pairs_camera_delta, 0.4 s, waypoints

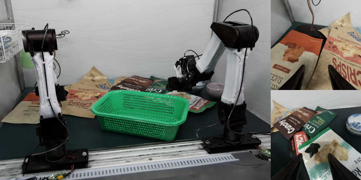R 193 -10 1204, -29 22 93, 96 4 29, 63. L -383 33 1140, -20 14 97, 96 -18 22, 56. Camera 507, 0 -93 -36

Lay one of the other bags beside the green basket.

R: position x=-55 y=+0 z=+2 rotation rx=-8.2 ry=-3.0 rz=+5.4 grip=-1 | L: position x=-45 y=-10 z=+34 rotation rx=-0.5 ry=+1.5 rz=+1.4 grip=-1
